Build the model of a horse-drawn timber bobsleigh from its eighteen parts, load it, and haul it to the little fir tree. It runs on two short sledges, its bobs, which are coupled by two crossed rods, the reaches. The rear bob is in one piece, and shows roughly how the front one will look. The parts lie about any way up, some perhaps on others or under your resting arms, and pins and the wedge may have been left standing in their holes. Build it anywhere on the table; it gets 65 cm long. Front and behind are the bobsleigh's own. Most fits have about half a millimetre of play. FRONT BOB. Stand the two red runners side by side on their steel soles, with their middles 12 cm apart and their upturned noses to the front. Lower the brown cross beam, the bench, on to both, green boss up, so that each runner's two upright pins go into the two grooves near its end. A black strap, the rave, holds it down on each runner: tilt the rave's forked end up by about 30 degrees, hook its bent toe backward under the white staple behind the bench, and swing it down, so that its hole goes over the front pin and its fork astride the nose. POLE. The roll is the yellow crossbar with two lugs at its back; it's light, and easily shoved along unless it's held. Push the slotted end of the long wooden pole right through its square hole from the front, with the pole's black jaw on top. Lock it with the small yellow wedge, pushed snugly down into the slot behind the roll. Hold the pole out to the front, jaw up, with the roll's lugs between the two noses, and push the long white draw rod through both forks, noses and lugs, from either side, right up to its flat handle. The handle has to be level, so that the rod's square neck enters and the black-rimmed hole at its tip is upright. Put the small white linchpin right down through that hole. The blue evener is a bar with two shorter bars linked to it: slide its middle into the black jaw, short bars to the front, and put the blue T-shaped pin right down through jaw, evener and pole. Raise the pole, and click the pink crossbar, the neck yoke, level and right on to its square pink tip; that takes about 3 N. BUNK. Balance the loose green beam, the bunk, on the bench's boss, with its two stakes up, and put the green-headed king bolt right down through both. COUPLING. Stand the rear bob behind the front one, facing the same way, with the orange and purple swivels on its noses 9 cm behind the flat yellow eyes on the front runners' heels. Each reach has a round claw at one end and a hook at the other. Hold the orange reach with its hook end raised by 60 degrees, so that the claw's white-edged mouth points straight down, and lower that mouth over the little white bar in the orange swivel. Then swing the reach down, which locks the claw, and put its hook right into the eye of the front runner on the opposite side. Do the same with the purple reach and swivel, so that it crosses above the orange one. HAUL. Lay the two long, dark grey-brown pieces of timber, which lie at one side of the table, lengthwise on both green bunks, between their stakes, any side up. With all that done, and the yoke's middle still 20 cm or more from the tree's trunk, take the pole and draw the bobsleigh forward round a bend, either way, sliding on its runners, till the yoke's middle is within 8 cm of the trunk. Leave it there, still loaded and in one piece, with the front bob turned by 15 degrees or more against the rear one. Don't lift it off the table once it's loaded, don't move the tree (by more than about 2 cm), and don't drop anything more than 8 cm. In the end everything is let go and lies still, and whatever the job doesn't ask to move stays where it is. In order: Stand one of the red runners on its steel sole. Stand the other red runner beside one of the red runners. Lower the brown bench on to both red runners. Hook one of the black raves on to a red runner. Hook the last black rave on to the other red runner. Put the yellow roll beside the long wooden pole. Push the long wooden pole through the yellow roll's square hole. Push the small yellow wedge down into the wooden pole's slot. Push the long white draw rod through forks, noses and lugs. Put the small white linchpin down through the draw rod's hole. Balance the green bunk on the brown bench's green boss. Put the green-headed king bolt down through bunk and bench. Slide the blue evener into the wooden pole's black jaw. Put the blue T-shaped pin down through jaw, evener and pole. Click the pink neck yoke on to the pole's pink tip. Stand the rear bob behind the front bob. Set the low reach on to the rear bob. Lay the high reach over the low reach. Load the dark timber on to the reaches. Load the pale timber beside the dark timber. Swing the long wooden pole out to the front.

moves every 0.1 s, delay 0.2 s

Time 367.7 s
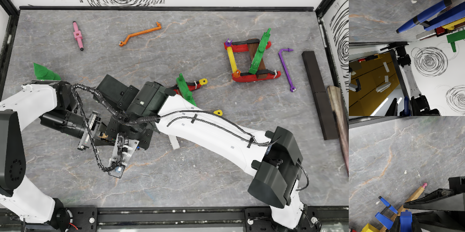C569 R469677301462592489410466526012 L467684303590535474537470588016

R501502500 L491495501
R501502500 L481492501500501500500
R501502500 L473495508508505501500
R501502500 L470498512515510501500
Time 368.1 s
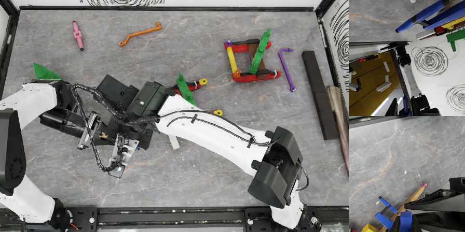C569 R469677301462592489410466526012 L466683304590535474537469588016

R503504505496507498490 L477506516526519502500
R504505511493515496490 L484513516533525502500
R505507521489525494490 L489518518538530503500
R505510531485533493490 L490522521540533503500
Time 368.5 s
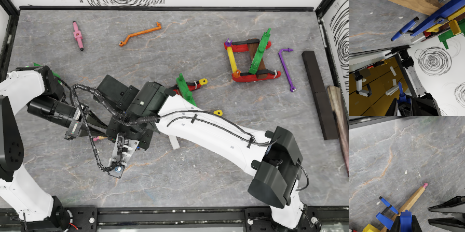C569 R469677301462592489410467529012 L458683311588540474544455578016

R505515540483539491490 L491524524541535503500
R507523542480543490490 L490526528542535502500
R509527540479543489490 L490527531541535502500
R511526538479543490490 L491527534540535502500
